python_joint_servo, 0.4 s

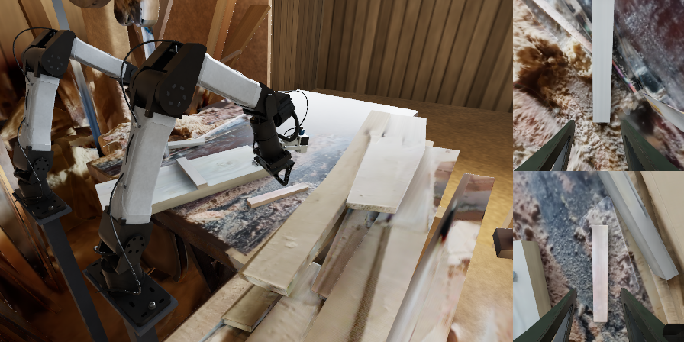R joints -2 117 88 -45 6 20, 451 -266 68, 28 -11 -95, -39 -92 -1, 61. L joints 11 115 84 -44 9 48, 435 285 63, 30 -10 -95, -61 -78 -11, 62. Camera -148 -677 485, 68 56 -48, 63 -77 0
right.servo_j([-0.040, 2.036, 1.539, -0.783, 0.099, 0.342])
right.gripper.move(0.061)
left.servo_j([0.192, 2.005, 1.472, -0.761, 0.160, 0.846])
left.gripper.move(0.062)

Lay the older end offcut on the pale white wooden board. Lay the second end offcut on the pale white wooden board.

right.servo_j([-0.044, 2.096, 1.498, -0.712, 0.093, 0.332])
right.gripper.move(0.060)
left.servo_j([0.186, 2.041, 1.415, -0.671, 0.159, 0.837])
